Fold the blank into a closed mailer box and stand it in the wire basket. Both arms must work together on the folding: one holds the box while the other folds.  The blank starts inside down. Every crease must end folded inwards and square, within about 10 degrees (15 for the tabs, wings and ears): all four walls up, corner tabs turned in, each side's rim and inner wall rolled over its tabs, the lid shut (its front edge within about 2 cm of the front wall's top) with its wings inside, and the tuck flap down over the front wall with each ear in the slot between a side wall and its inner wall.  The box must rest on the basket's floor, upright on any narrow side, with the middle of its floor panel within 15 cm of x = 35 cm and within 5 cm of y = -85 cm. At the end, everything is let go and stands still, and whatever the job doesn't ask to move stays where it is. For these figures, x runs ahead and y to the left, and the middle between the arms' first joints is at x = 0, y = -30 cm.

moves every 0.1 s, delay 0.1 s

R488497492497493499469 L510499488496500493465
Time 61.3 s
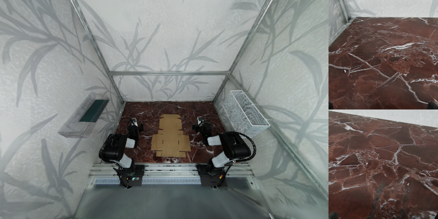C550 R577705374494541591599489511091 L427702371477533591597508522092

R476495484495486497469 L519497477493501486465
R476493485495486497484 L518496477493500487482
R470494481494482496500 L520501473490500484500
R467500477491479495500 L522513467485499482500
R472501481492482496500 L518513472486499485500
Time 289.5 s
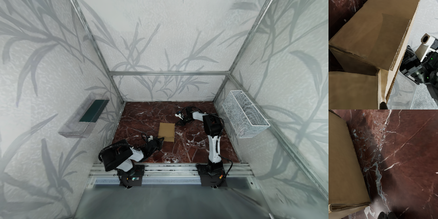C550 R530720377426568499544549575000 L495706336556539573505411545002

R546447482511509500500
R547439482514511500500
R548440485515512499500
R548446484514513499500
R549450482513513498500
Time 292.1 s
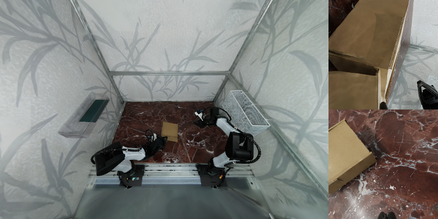C550 R562690363431565532564534569000 L505698334549547573527412539002

L503497500509499533500
L504497501510499533500
L505497502510500533500
L507495501510500533500
L508494502510501532500
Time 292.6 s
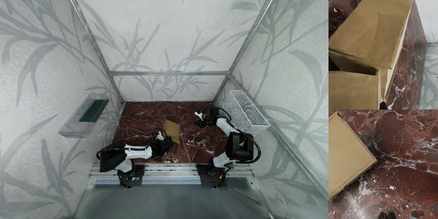C550 R562690363431565532564534569000 L511696333536554576555422529002

L509495502510501532500
L509496501509502532500
L509497501509502533500
L509498501508501533500
L509500501507500534500
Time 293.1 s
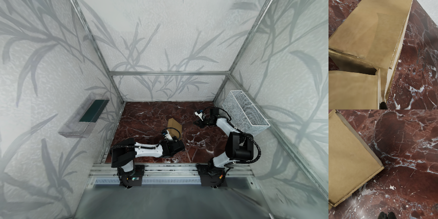C550 R562690363431565532564534569000 L521695333519556581581445519002

L509501500507500534500
L508503499506499534500
L499503499504499527500
L497505499503499526500
L495507499502499525500
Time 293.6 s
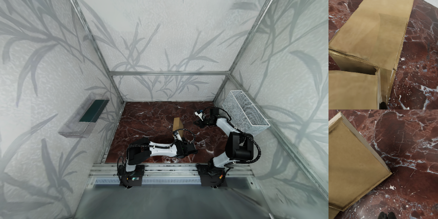C550 R562690363431565532564534569000 L529695332504555583594469516002

L498507499503499524500
L495507499502499519500
L493507499501499517500
L494507499501499516500
L497507499501499516500
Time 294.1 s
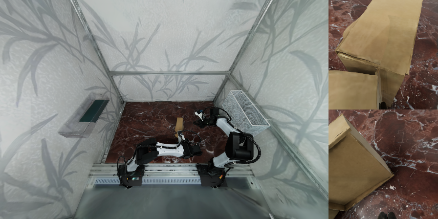C550 R562690363431565532564534569000 L531696332495552585597484516002

L498508498501499516500
L498509498500499516500
L496508499500499514500
L493508499499499511500
L490507499499499508500
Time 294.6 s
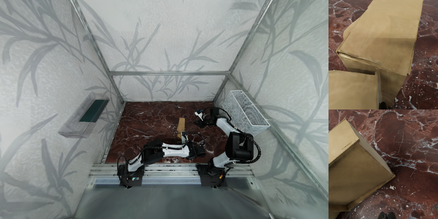C550 R562690363431565532564534569000 L534697332489550586599495515002

L490507499499499507500
L491507499499499507500
L491507499499499507500
L492506499499500506500
L494505499498500504500
